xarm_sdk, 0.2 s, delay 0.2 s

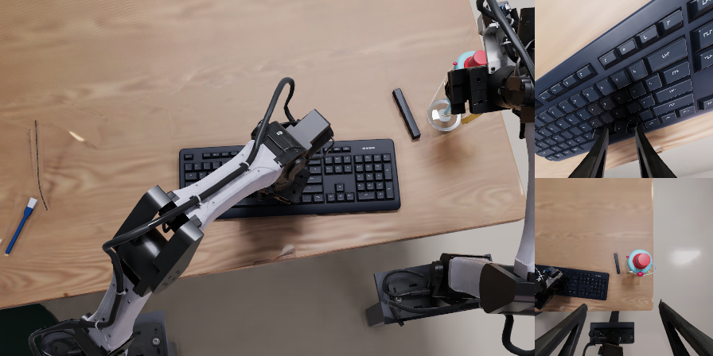R 275 -358 311, 47 -1 -88, 0 -100 1, 92. L 243 -40 40, 5 0 -100, -57 -82 -3, 31. Camera -75 27 1185, 28 -4 -96, -17 -99 0
right.set_servo_cartesian([275.2, -357.8, 311.2, 179.1, -28.1, 0.5])
right.set_gripper_position(850)
left.set_servo_cartesian([242.5, -39.9, 40.3, -178.5, -2.1, -34.7])
left.set_gripper_position(291)

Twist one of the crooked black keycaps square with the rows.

right.set_servo_cartesian([275.3, -357.8, 311.3, 179.1, -28.2, 0.5])
left.set_servo_cartesian([242.1, -38.9, 35.8, -178.0, -1.5, -34.5])
left.set_gripper_position(296)
